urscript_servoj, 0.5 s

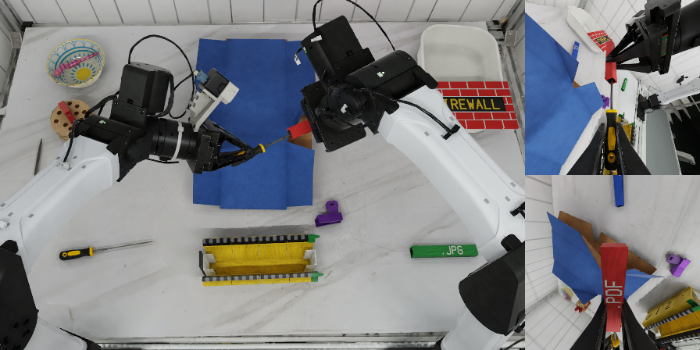R joints 31 106 104 -65 1 95, 375 -85 195, 35 18 -92, -83 -39 -39, 19. L joints -20 95 69 -23 57 0, 324 33 191, 3 -91 -41, -69 -32 65, 15. Camera -7 6 846, 40 0 -91, -1 -100 0
servoj([0.5413, 1.8478, 1.8135, -1.1348, 0.0260, 1.6655]) # right
rq_move(203) # right
servoj([-0.3495, 1.6624, 1.1981, -0.4000, 0.9980, -0.0048]) # left
rq_move(214) # left

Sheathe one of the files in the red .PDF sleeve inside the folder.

servoj([0.6019, 1.8579, 1.8323, -1.1187, -0.0221, 1.7070]) # right
rq_move(255) # right
servoj([-0.4314, 1.7741, 1.3268, -0.2822, 0.9457, -0.1001]) # left
rq_move(255) # left
